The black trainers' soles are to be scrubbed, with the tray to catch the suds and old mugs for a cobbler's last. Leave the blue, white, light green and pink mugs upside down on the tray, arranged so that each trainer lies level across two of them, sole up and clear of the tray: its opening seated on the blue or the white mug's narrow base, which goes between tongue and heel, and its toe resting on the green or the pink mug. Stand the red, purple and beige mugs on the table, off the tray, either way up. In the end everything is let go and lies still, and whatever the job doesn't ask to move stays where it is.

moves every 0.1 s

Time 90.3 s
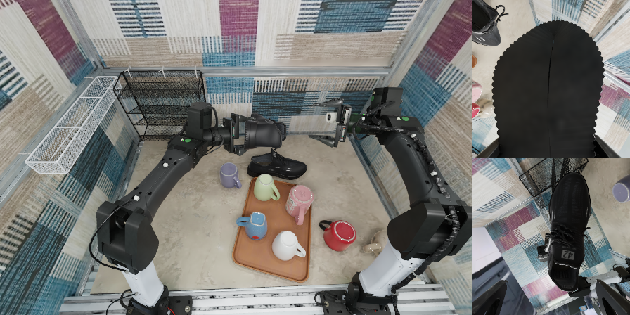C551 R559603371405515529499588452092 L516616370589526536503415553081

R545480494506512496500 L523534461501499540490
R525491497502507498500 L521534455508503546490
R511500499499503499500 L518536453511507549490
R503505501 L515537454515511550490
R502505502 L514541457517514551490
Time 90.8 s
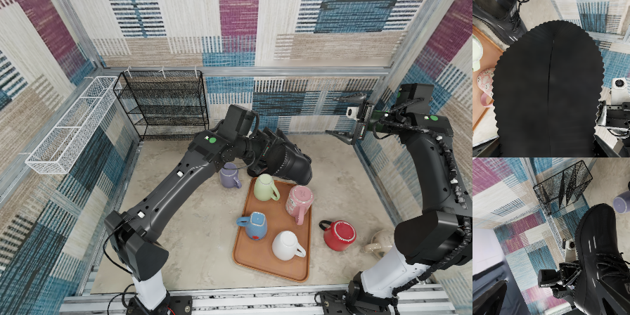C551 R568598369408515537497591458092 L532619349574558534548419534081

R502505502 L511547462518517551490
R502504502 L507548465520519551490
R502504503 L503544468522520550490
R502504503 L501538470524522549490
R501505504 L501533474526523547490
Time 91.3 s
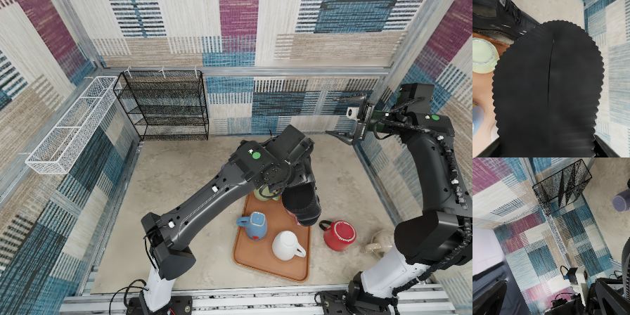C551 R567598369408515537497590457092 L545628331551579535585449492081

R501505504 L500532477527524546490
R501505504 L503536479524522540490
R501505504 L508539481521520533490
R501504504 L497541491513512527490
R501502502 L487543500508505522490
